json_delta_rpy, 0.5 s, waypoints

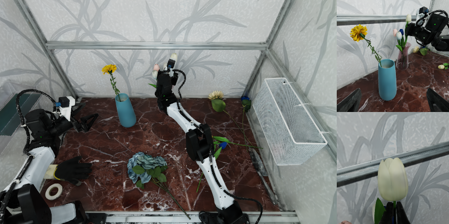R 657 -80 328, 94 -29 18, -25 -94 -23, 3. L 378 282 299, 76 -64 -10, -65 -76 2, 95. Camera -115 -63 885, 64 0 -77, 0 -100 0

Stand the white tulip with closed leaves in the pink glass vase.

{"right": {"position": {"x": 4.7, "y": 13.6, "z": -50.8}, "rotation": {"roll": 1.1, "pitch": 9.0, "yaw": 0.2}, "grip": 0.00}, "left": {"position": {"x": 0.0, "y": 0.2, "z": -0.1}}}
